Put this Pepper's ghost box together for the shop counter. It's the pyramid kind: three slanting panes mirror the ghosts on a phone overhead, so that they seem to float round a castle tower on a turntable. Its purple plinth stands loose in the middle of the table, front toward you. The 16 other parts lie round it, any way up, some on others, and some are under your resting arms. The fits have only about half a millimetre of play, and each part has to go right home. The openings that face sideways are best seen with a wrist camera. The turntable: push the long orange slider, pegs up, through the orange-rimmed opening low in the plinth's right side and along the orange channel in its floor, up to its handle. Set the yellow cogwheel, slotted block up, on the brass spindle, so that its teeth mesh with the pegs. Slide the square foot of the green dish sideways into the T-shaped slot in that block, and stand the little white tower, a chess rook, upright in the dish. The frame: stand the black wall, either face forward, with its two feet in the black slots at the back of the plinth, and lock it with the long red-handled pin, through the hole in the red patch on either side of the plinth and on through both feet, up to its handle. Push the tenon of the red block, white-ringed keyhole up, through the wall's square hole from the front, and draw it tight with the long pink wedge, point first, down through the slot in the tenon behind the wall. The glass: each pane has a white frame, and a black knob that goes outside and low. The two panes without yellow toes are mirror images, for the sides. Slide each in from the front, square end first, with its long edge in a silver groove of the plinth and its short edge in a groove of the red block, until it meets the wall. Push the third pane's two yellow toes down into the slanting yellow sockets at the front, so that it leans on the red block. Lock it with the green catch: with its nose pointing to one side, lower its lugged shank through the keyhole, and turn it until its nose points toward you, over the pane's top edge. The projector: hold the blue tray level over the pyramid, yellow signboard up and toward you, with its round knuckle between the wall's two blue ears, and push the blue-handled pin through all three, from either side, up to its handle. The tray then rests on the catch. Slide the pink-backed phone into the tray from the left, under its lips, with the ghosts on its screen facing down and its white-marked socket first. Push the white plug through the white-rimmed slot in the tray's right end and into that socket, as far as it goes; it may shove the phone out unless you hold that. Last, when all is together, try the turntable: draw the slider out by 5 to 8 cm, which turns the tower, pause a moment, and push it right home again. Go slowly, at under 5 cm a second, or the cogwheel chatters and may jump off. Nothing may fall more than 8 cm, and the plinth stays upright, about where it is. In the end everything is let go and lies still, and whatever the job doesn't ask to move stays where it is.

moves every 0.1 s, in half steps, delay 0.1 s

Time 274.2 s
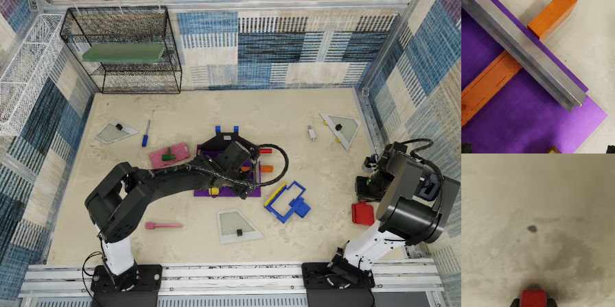C559 R608724341501600500598499481016 L509711353541585532570493429085

R498476504502502500490 L537422511512454449500
R495454508 L535422509510456449500
R478438528514506505490 L533422509510458449500
R466426551525512508490 L531420510510462449500
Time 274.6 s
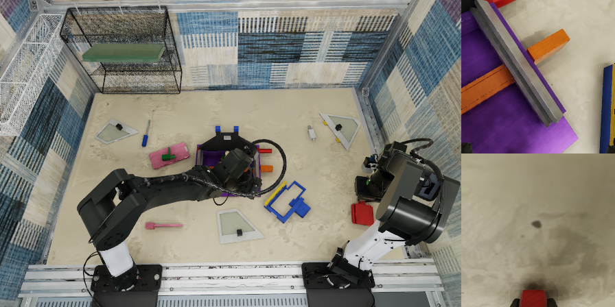C559 R607723341499600499598500481016 L512707352547577543581481445085

R464432555527514510490 L525426510509468457500
R457440561529516514490 L523424508507472456500
R451444562531518518490 L522424506507472456500
R451446562531516518490 L518428501507474458500
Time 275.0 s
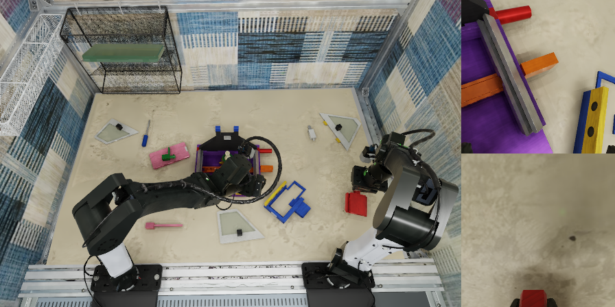C559 R601716348494599509597508477016 L515703352552569551585468458085

R447440568534516521490 L518426501505476456500
R444436574536518523490 L516426501506476454500
R448436572534516521490 L514426501505476456500
R442436574536514525490 L514424497506478454500
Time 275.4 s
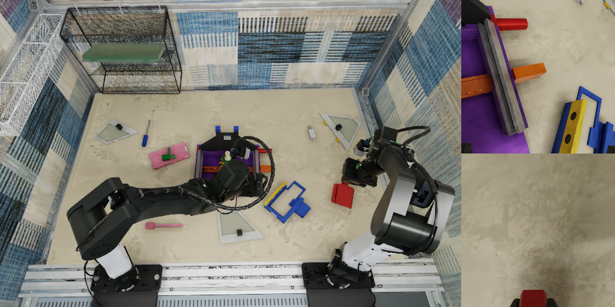C559 R592712354484597520594521472016 L516700350555561556583454468085

R438434573536514527490 L514422497504478452500
R443438568534512527490 L512424497503478456500
R435436563534510531490 L510422497504478454500
R429436561531510535490 L508422495502478452500
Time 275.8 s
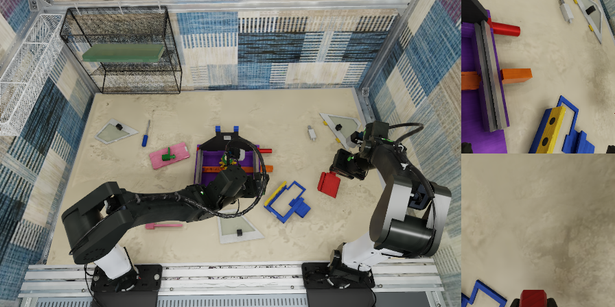C559 R583708361475592530589534470016 L516696349558554560578443476085

R434440553530508532490 L504428494502482454500
R426440546527506534490 L504426494502482452500
R425438540525504538490 L505424492500482452500
R429438537525502534490 L505424492502482454500
